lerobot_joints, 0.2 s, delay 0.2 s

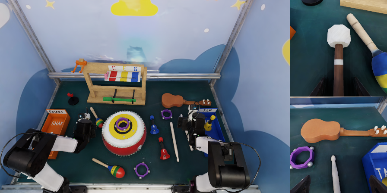R joints -2 84 26 26 0 -1, 378 -320 82, 84 -3 -53, -3 -100 1, 95. L joints -15 94 24 25 -23 -20, 345 274 15, 73 19 -66, 25 -97 -1, 46. Camera -130 -60 893, 64 -1 -77, 0 -100 1
{"right_j1.pos": -2.2, "right_j2.pos": 84.3, "right_j3.pos": 25.8, "right_j4.pos": 25.6, "right_j5.pos": -0.3, "right_j6.pos": -1.1, "right_grip.pos": 100, "left_j1.pos": -14.8, "left_j2.pos": 94.3, "left_j3.pos": 24.1, "left_j4.pos": 24.6, "left_j5.pos": -22.5, "left_j6.pos": -20.2, "left_grip.pos": 48}

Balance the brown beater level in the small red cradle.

{"right_j1.pos": -2.2, "right_j2.pos": 84.3, "right_j3.pos": 25.8, "right_j4.pos": 25.6, "right_j5.pos": -0.3, "right_j6.pos": -1.1, "right_grip.pos": 100, "left_j1.pos": -14.0, "left_j2.pos": 94.3, "left_j3.pos": 23.8, "left_j4.pos": 26.2, "left_j5.pos": -21.3, "left_j6.pos": -19.4, "left_grip.pos": 47}
